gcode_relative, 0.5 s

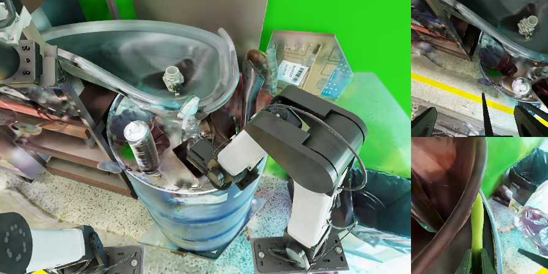R 255 -155 33, 54 -50 -68, -79 -58 -20, 12. L 278 280 372, 50 1 -86, 0 -100 -1, 92. Camera -99 -15 715, 55 -3 -83, -6 -100 -1

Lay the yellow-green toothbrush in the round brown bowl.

T1 G91 G1 X-6.8 Y-2.3 Z9.0 A0.0 B0.0 C0.0 S0.0
